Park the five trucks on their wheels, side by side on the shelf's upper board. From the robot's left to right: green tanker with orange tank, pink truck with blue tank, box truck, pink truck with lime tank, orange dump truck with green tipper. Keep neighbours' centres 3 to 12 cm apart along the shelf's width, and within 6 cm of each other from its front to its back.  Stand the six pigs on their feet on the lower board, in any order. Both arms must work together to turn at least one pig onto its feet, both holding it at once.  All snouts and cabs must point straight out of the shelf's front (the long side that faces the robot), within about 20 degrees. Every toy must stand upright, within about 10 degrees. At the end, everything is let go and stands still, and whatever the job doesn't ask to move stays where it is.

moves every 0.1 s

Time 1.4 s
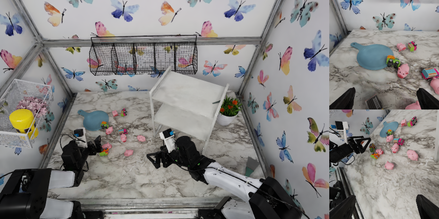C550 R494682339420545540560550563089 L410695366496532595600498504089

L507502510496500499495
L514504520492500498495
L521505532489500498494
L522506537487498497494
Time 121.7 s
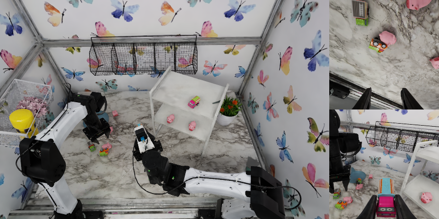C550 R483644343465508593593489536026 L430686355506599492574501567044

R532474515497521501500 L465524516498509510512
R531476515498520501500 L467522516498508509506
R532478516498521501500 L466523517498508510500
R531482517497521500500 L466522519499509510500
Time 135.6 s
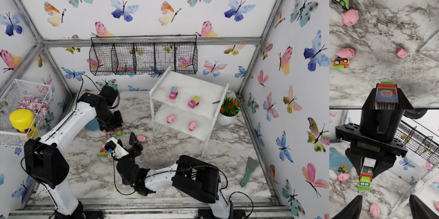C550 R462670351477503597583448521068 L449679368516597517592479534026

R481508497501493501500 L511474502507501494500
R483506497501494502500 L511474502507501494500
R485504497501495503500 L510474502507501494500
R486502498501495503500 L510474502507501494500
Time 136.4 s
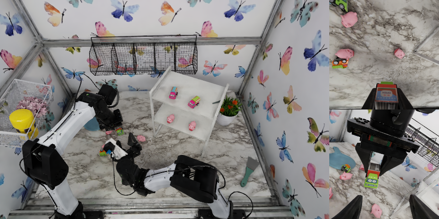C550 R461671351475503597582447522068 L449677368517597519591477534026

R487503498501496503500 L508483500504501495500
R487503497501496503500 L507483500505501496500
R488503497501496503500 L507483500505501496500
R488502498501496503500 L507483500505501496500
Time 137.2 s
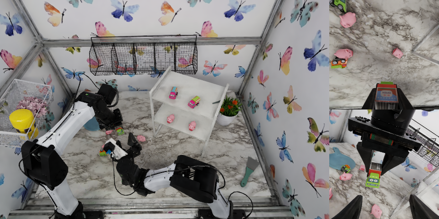C550 R461671351475502597582447522068 L450676368519596520591476533026

R488504497500496503500 L506487500503500497500
R488504498500496503500 L506488500503500497500
R488504497500496503500 L506489500503500497500
R488504497500496503500 L505489500503501497500
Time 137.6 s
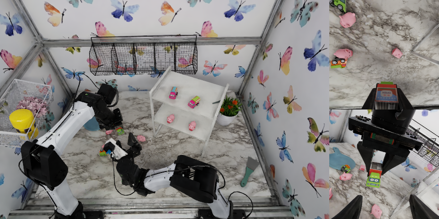C550 R460671351475502597582447522068 L450676368519596520591475533026

R488504497500496503500 L505489500503501497500
R488504497500496503500 L505489500503501497500
R488504498500496503500 L505489500503501497500
R489503497500496503500 L505489500503501497500
R492501497500497503500 L505490500503500498500
R494499498501498503500 L504493501
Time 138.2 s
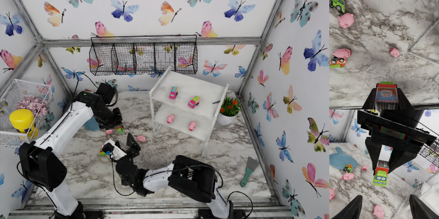C550 R459673351473502596581447524068 L450673368521595522591473532026

R494498498501498503500 L503497501
R495499498501498503500
R495499498
R495500498
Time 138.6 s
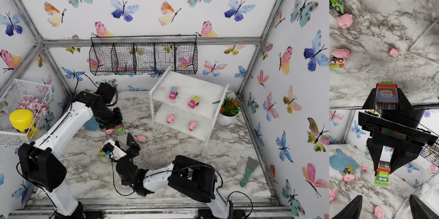C550 R459672351473502596582448524068 L451673368521595523591472532026

R495500498
R495501498
R495501502497499505500 L499502501
R495501506494499509500 L497504500499500501500
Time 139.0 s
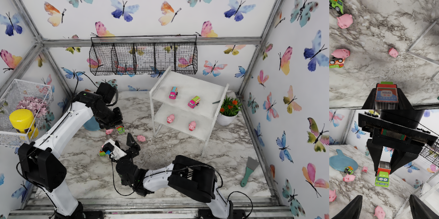C550 R458672351473502596583450524068 L451673368521595523590472532026

R494501509491499512500 L496504500
R494502511490499514500 L496504499
R494501516491499512500 L497504499
R495499520493500509500 L498504499
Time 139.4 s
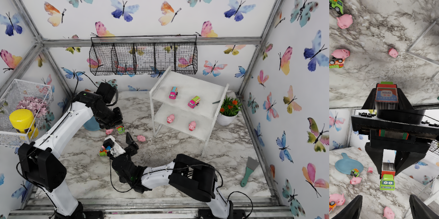C550 R456672354472507596588461529068 L451673368521595523590472532026

R495499519495500506500 L497504499
R495501516497500504500 L497504499
R494505513 L497504499
R494508512 L498504499
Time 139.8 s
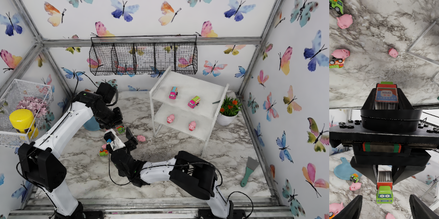C550 R455670358472507596590466529068 L451673368521595523590472532026

R495508511 L498504499
R496506511 L497504499
R496505511 L497504499
R496504511 L497504499
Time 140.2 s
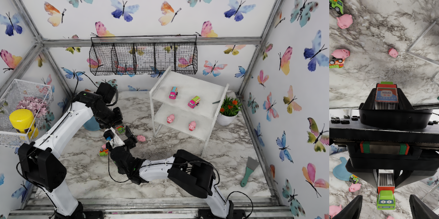C550 R454671361472508596589466529068 L451673368521595523590472532026

R497505509 L498504499
R498505506 L497504499
R499505504 L497504499
R499505503 L497504499
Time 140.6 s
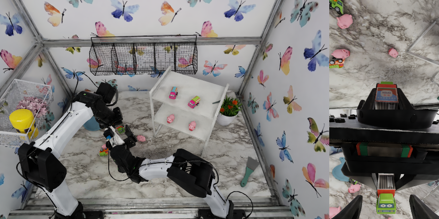C550 R454671362472508596589466529068 L451673368521595523590472532026

R499505503 L498504499
R499505503 L498504499
R499505503 L498504499
R499505503 L498504499
R499504503 L498504499
R500502503 L498503499
L498503499
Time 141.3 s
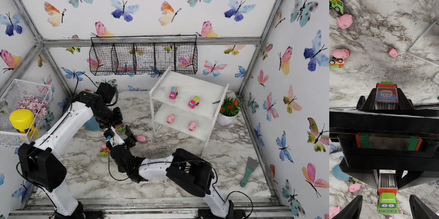C550 R453673362472509595589466530068 L451673368521595523590472532026

L498503499
L498503499
L498503499
L498503499
L498503499
L498503499
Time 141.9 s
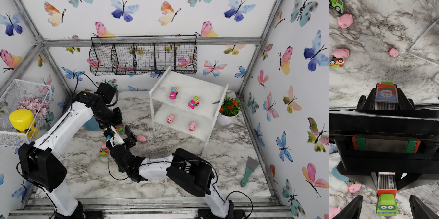C550 R453672363471509595589466530068 L451673368521595523591472532026

L499503500
L499503500
L498503500
L499503500
L499503500
L499503500
L499503500
L499503500
R499496498 L499503500
R499493497 L499503500
R499493497 L499503500
R499494497 L499503500
R500494498 L499503500
